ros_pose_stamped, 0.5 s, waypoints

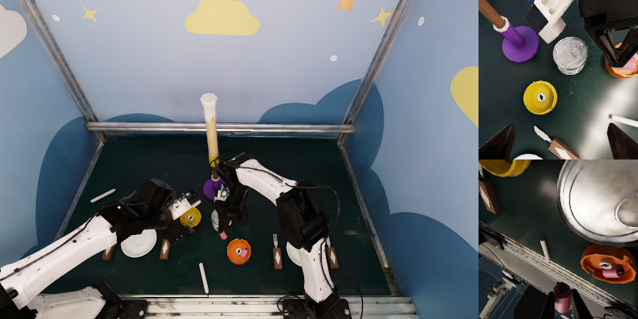R 222 -22 109, -49 33 -81, 20 -86 -48, 16. L 236 102 155, 38 -43 -82, -84 -53 -12, 98. Camera -125 -53 885, 64 -2 -77, -1 -100 2
right_pose: {position: {x: 0.2225, y: -0.0223, z: 0.1095}, orientation: {x: -0.937, y: -0.158, z: 0.225, w: 0.215}}
right_gripper: {position: 0.0160}
left_pose: {position: {x: 0.2357, y: 0.1019, z: 0.1555}, orientation: {x: 0.825, y: -0.478, z: 0.288, w: 0.094}}
left_gripper: {position: 0.0983}

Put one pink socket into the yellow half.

right_pose: {position: {x: 0.2365, y: -0.0120, z: 0.1365}, orientation: {x: -0.925, y: 0.072, z: 0.281, w: 0.246}}
right_gripper: {position: 0.0123}
left_pose: {position: {x: 0.2178, y: 0.0823, z: 0.1819}, orientation: {x: 0.830, y: -0.441, z: 0.318, w: 0.122}}
left_gripper: {position: 0.0990}
